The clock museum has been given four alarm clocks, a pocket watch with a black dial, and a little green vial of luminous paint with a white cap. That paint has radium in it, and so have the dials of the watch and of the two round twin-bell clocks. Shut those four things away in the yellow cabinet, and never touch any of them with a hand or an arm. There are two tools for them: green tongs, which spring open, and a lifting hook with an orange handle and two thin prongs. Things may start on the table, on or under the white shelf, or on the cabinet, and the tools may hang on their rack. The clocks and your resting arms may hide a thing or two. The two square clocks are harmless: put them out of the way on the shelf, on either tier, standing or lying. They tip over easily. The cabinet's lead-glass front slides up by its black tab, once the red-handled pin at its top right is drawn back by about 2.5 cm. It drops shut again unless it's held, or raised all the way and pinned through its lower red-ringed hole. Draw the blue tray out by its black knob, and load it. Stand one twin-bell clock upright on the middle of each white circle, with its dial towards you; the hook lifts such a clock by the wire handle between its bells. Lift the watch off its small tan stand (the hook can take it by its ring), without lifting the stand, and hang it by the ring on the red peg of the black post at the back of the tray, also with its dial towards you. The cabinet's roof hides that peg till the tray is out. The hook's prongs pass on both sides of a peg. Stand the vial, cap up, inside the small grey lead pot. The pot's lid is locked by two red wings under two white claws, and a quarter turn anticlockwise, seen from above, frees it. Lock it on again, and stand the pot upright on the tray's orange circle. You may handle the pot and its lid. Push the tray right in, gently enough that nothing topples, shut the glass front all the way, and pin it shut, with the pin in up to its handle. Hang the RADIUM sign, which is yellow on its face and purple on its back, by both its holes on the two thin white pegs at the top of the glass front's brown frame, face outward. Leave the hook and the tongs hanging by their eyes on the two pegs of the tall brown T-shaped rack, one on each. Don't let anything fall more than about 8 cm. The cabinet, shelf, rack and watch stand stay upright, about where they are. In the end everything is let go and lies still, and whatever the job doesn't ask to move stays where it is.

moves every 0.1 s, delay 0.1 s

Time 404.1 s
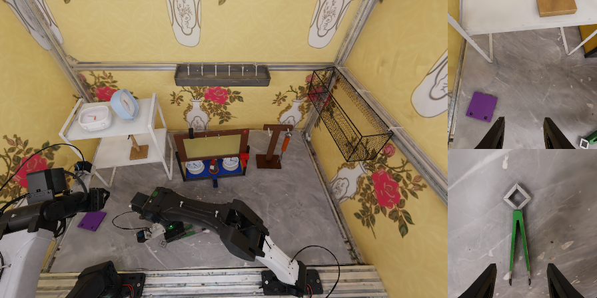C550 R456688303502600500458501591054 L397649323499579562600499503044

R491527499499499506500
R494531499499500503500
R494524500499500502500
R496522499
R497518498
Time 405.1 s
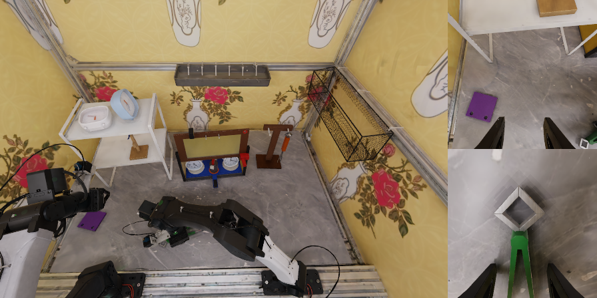C550 R457700302500600499458501591054 L397649323499579562600499503044

R498498499
R497498500
R497498500
R497498500
R497498500
R497498500
R497498500
R497498500
R497498500
R497498500
R497498500
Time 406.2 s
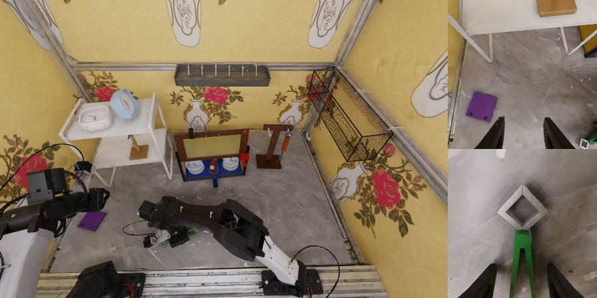C550 R457700302501600498458502591054 L397649323499579562600499503044

R498499500
hold
hold
hold
R500501501501500500494
R500501500501500500494
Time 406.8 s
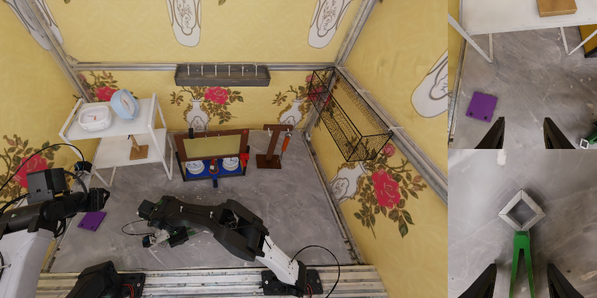C550 R457700302500600498458502591053 L397649323499579562600499503044

R500501501501500500488
R500501501501500500488
R500501501501500500488
R500501501501500500488
R500501501501500500488
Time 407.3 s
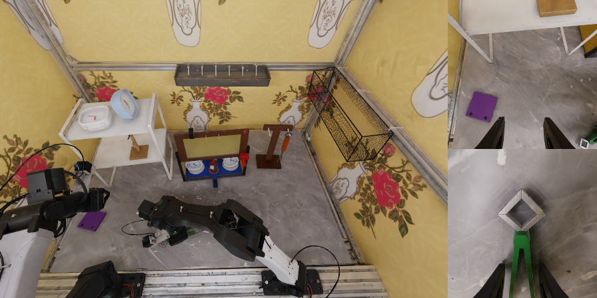C550 R457700302500600498458502591033 L397649323499579562600499503044

R500501501501500500488
R500501501501500500488
R500501501501500500488
R500501501501500500490
R500501501501500500492
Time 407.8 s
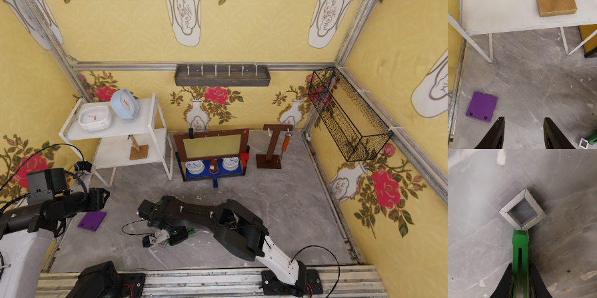C550 R457700302500600498458502591013 L397649323499579562600499503044

R500500500500500500493
R501501500500500500494
R501501500500500500495
R501501500500500500495
R501501500500500500504
hold
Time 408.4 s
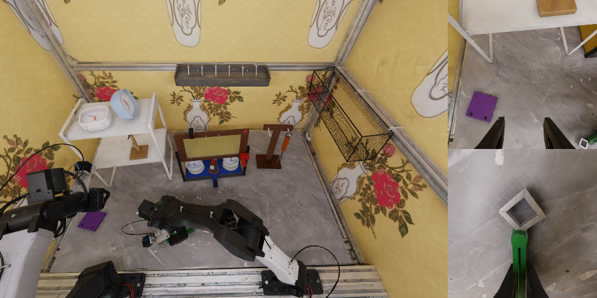C550 R456700302500600499458501591011 L397649323499579562600499503044

hold
R502501500
R502501499
R502501499
R502500499
R502501499
R502501499
R502501500
R502501499
R502501499
R502501499
R500483500501501501500
R497466501501501503500
R500456519509511515500
R503448538517521528500
R525444544521528533500
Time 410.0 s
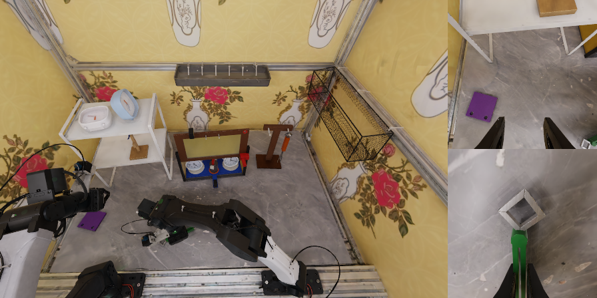C550 R458696303496600501460497592011 L397649323499579562600499503044

R535444551522532536500
R538448551522532536500
R538450548522531536500
R538450546521531537500
R539447546522530537500
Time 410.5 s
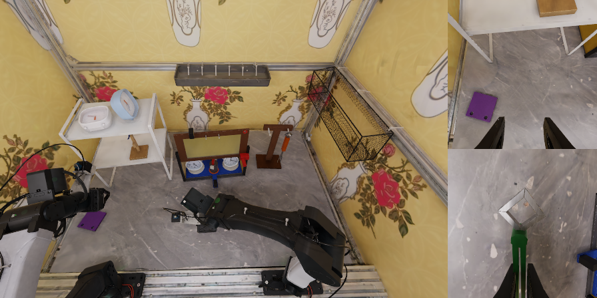C550 R481681315470590530500468595011 L397649323499579562600499503044

R541445546522530538500
R542443546523530538500
R545442546523530538500
R548440545524530538500
R547436543525527539500
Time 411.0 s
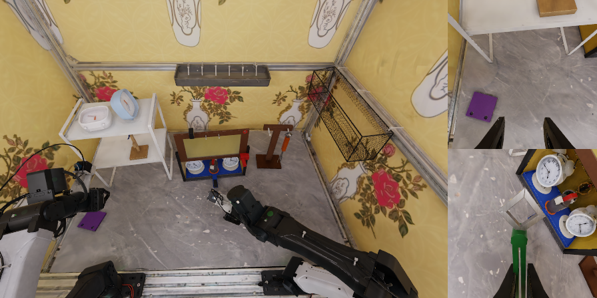C550 R504669328458565563548456576011 L397649323499579562600499503044

R545432540526525540500
R547422540531524542500
R549412541536523544500
R549427549534523541500
R547443555531522537500
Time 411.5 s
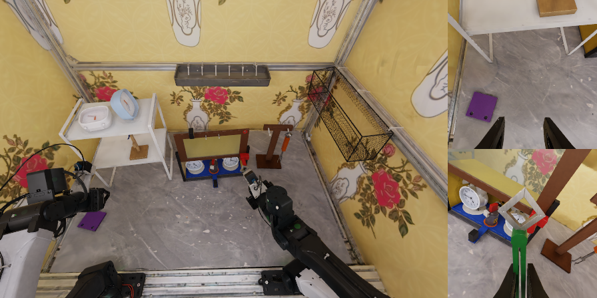C550 R527653343470527591586467538011 L397649323499579562600499503044

R545462564526523532500
R546475569523524529500
R538476562522521524500
R532466558523518521500
R521456544524513517500
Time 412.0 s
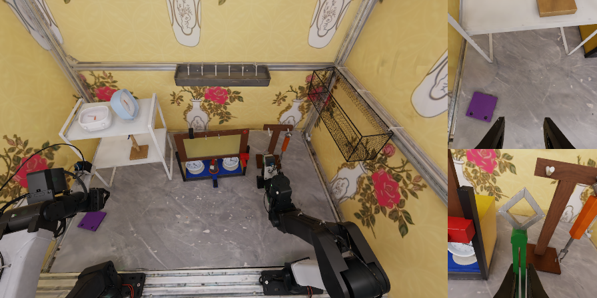C550 R544662367495517598599488507011 L397649323499579562600499503044

R516459532521509513500
R511464518517506509500
R508467511514504507500
R504470505511502505500
R502473502509500504500
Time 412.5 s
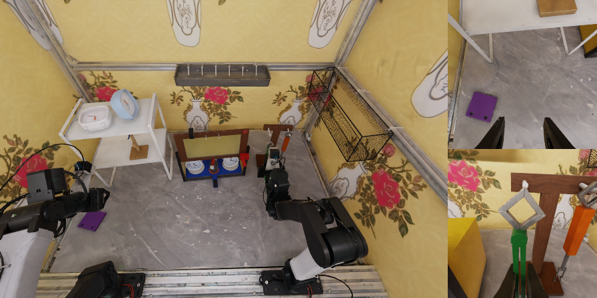C550 R548660375502507600600497498011 L397649323499579562600499503044

R502474502509500503500
R502474502509500503500
R502476502509501503500
R503476502508501503500
R502476502508501503500
R502476502508500503500
R502477502508500503500
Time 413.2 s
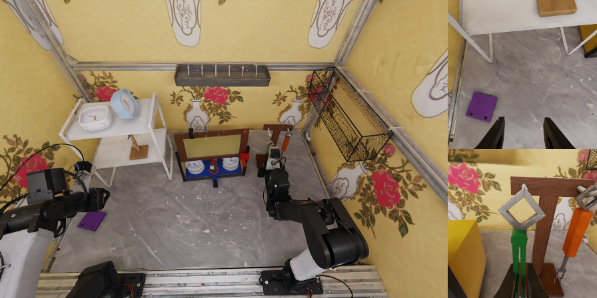C550 R548659375502506600600497498011 L397649323499579562600499503044

R502478502508500503500
R502478502508501503500
R502478502508501503500
R502478502508501503500
R502478502508500503500
R502478502508500503500
R502478502508500503500
R502478502508501503500
R502478502508501503500
R502478502508501503500
R500500500500500500500
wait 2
R500497500
R500496501
R500495501
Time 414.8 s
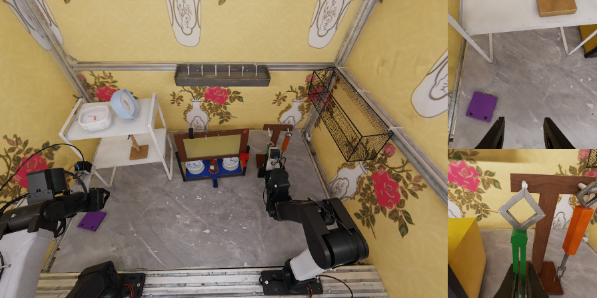C550 R548660375502508600600497498011 L397649323499579562600499503044

R500497501
R500499500501500500500
R500500500
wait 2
R500497501
R500497501
R500497501
R500497501
R500497501
R500497501
R500498501
R500498501
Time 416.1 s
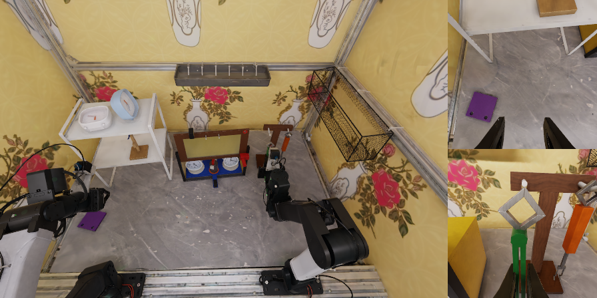C550 R548660375502508600600497498011 L397649323499579562600499503044

hold
hold
R499492509503500502500
R499484517507499504500
R499483523508499505500
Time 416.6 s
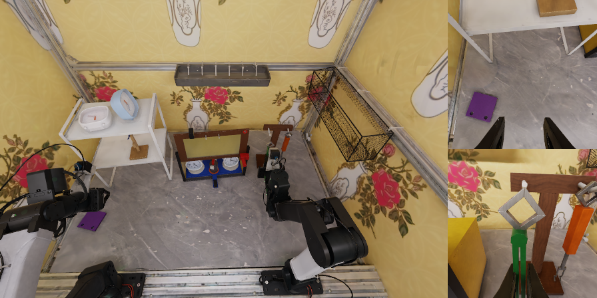C550 R548660375502507600600497498011 L397649323499579562600499503044

R501480525509500505500
R501483521508500504500
R501486518506500504500
R501489512505500503500
R502489508504500502500
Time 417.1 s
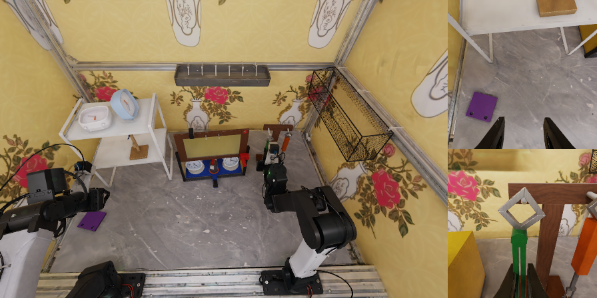C550 R547658383502501600600500498011 L397649323499579562600499503044

R502493503502501501500
R502496500
R502496500
R501496500
R501497500
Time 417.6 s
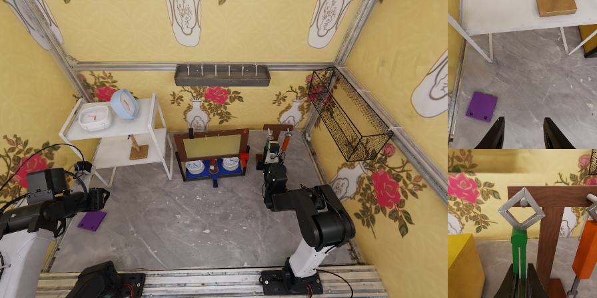C550 R547657383502500600600501498011 L397649323499579562600499503044

R501498500
R501498500
R501498500
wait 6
R501500506499500500500
R501500512498500500500
R501500515
R501502517
R502506516
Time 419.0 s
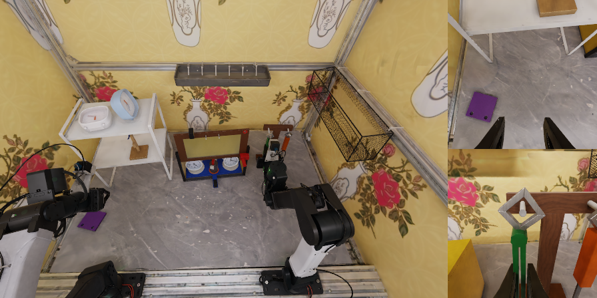C550 R548656385503499600600501497011 L397649323499579562600499503044

R501509516497500499500
R501504516500499500500
R500499515503499500500
R500505509501499500500
R500511503499499500500
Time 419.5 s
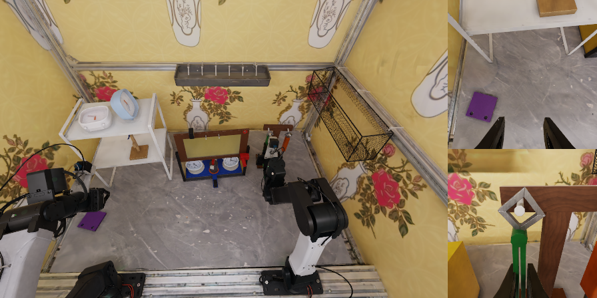C550 R548658390503500600600501497011 L397649323499579562600499503044

R500509501
R500507501
R500506501
R500505501
R500505501
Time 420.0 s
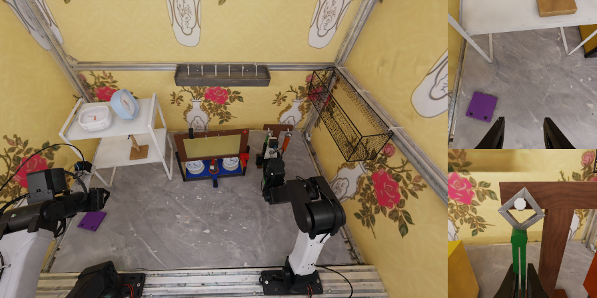C550 R548659390503499600600501497011 L397649323499579562600499503044

R500505501
R500505501
R500505501
R500505501
R500504501
R500504501
R500504501
R500504500
R500504501
R500504501
R500504501
R500504501
R500504500499501500514
R501504500499501500506
R501503500
R500503500499500499495
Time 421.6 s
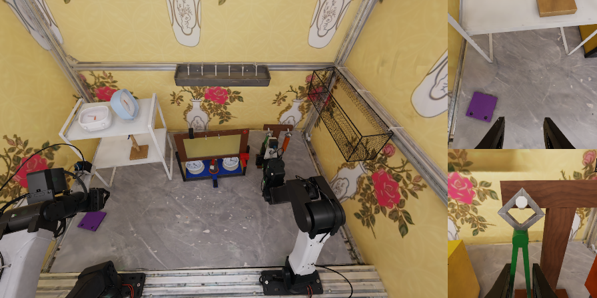C550 R548659390502499600600501498020 L397649323499579562600499503044

R500503500
R500503500
R500503500
R500503500499501499504
R500503500
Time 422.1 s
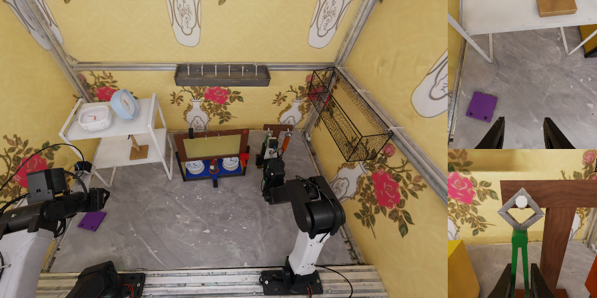C550 R548659390502499600600501498019 L397649323499579562600499503044

R500503500
R500503500
R500504500
R500503500
R500503500499500500505
R500504500499500500505
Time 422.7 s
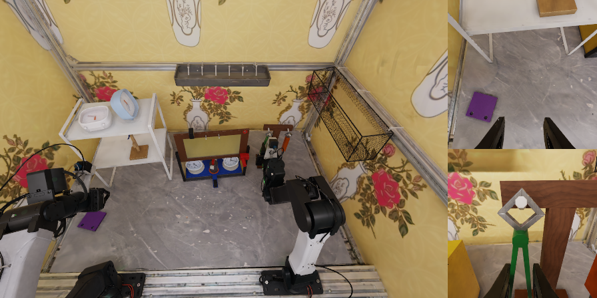C550 R548659391502499600600501498024 L397649323499579562600499503044

R500503500499500500525
R500502500499500500523
R500500500500500500512
hold
hold
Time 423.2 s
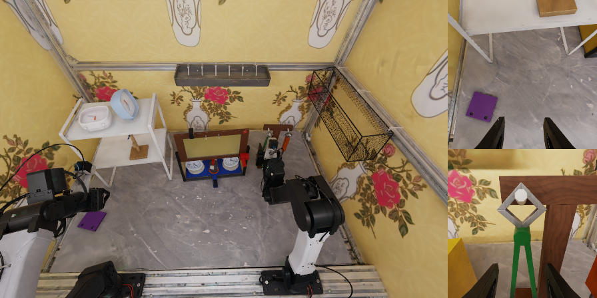C550 R548660391503500600600501497050 L397649323499579562600499503044

hold
hold
hold
hold
hold
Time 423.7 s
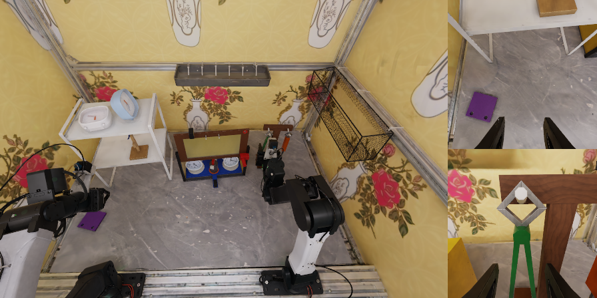C550 R548660391503500600600501497050 L397649323499579562600499503044

hold
hold
hold
hold
hold
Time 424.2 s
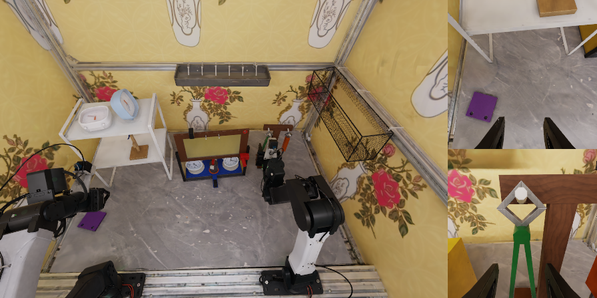C550 R548660391503500600600501497050 L397649323499579562600499503044

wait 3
R500492489502501500500 L498484507507490503500
R500484479505501501500 L496467513514479506500
R500485468505502501500 L520459525519481505500
R500481464506502501500 L538455534521484503500
R497497455496502500500 L554455537521488501500
R497515448485502498500 L558454537521487499500
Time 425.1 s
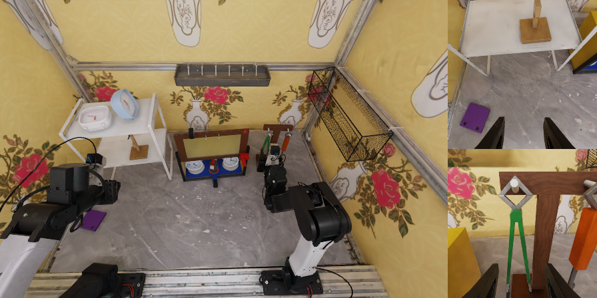C550 R549661381504502600600501496050 L410639329493569572600503506044

R493505439485502498500 L559455535521487499500
R491493436487502499500 L559453533522487499500
R471478444493498501494 L558451531522487499500
R455474455496494502494 L558450531522488499500
R447500471490491500495 L559454530520489499500
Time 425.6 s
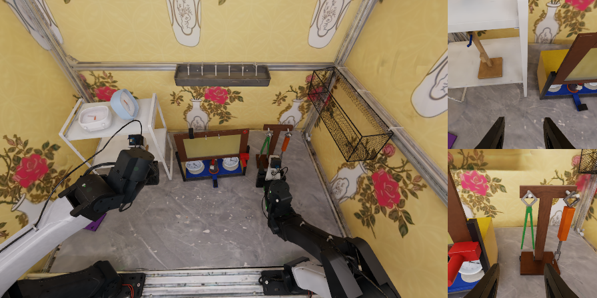C550 R541652358500507600600501499046 L442626342492554584600503507044

R449521484486492497500 L559458528519490500500
R465522493488495496500 L555463525516492500500
R476514496492497498500 L549468522514493500500
R490502498497500500500 L533476516511494501500
R496495500 L521482511508495502500
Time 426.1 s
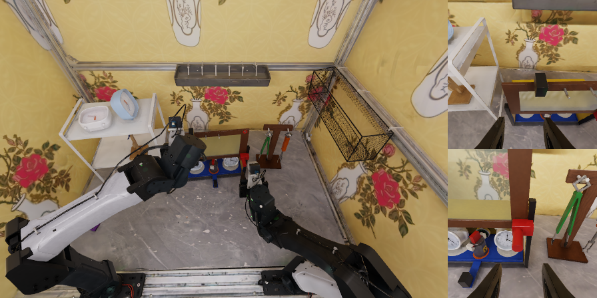C550 R523657352489520597599498512043 L469614352490539592599501511044

R497494500 L507489506505496502500
R499496499501500501500 L501492503503497502500
R498496499 L497499502501498502500
R498496499 L497504502500498503500
R498496499 L497504502500498503500
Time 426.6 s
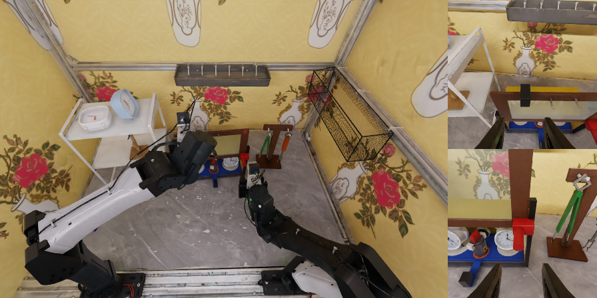C550 R523657352489520597599498512043 L474611354489535593599500512044

R498496499 L498504501
R498496499 L498504501
R498496499 L498504501
R498496499 L497504502500498503500
R499496500 L497504502500498503500
R500496500 L498504501500498503500
R500497500 L498504501
R500497500 L498504501
R500498501 L497504502500498503500
R500498501 L497504502500498503500
R500498500 L498504501500498503500
R500498500 L498504501
R500498501 L498504501
R500498500 L497504502500498503500
R500498501 L497504502500498503500
R500498501 L497504502500498503500
R495491511504498504500 L503508511501501500500
R490484522507497507500 L509511520502504498500
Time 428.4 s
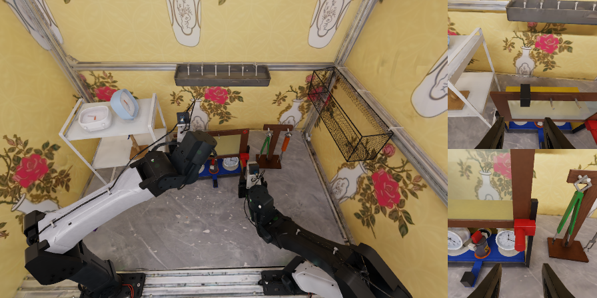C550 R523656351488520597599498512043 L474611354489535593599500512044

R490490530506497506500 L506516526501503499500
R493495534505499505500 L502516529
R496497530504499503500 L501513527
R497497527504499502500 L501514525
R498495523504499502500 L502512520499501501500
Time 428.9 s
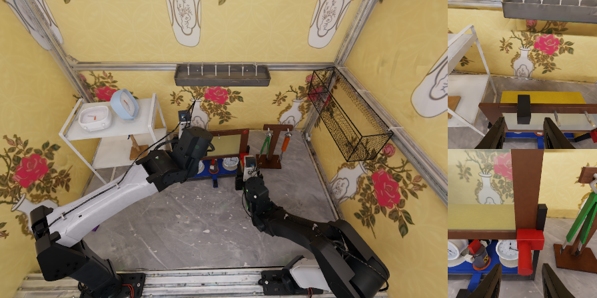C550 R520658361487518597599501513043 L473616362490534594599498511044

R499495520503500501500 L501512517
R499495514 L501509511
R500494509 L502506507
R502499504 L501502503500500501500
R504504501500501500500 L499501502501499502500
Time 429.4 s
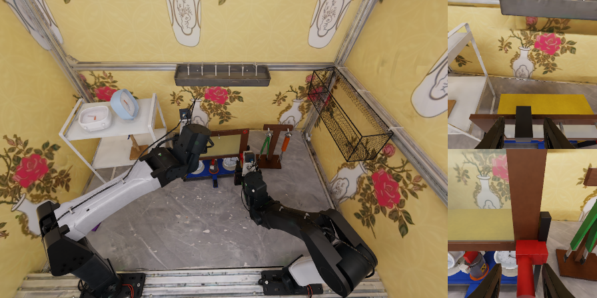C550 R520658366487517598599502513043 L473618367491535593599498511044

R504505501 L499501502
R504506501 L499501502
R504506501 L499502501
R504506501 L499502501
R503506501 L498502502
R503506501 L498502502
R504506501 L498502502
R503506501 L499502501
R503506501 L498502501
R503506501 L499502501
R503506501 L498502502
R504506501 L498502502
R503506501 L498502502
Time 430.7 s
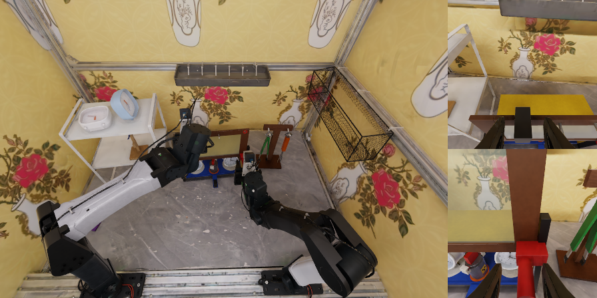C550 R520658366487517598599502513043 L473618367491534594599498510044

R503505500 L499502501
R502503500 L499502501
R502503500 L499502501
R502503500 L499502501
R502503500 L499502502
R502503500 L499502502
R502503500 L499502501
R502503500 L499502501
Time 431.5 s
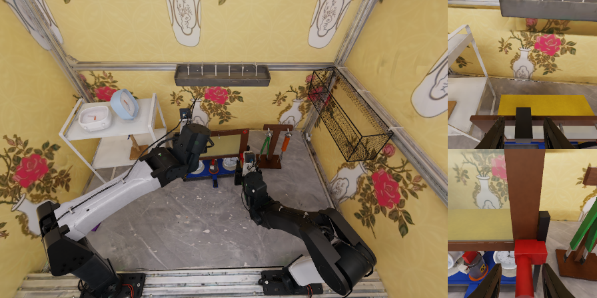C550 R520659366487517598599502512043 L473617367491534594599499511044

R501502500 L499502501
L499502502
L499503501
L499503501
R500500500500500500495 L499503501500499501495
R500500500500500500495 L499503501500499501495
R500500500500500500491 L499503501500499501491
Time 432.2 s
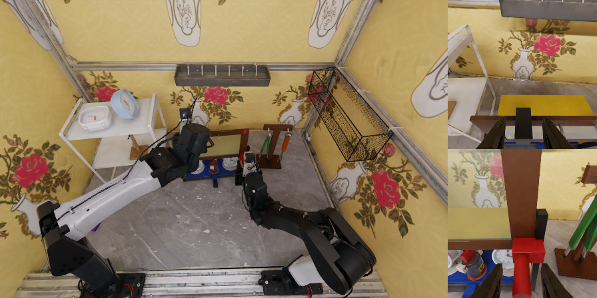C550 R520659366488517598599502512040 L473617367491534594599498511041

R500500500500500500491 L499503501500499501491
R500500500500500499491 L499503501500499501491
R500500500500500499491 L499503501500499501491
R500500500500500500491 L499503501500499501491
R500500500500500500491 L500502501500499501491
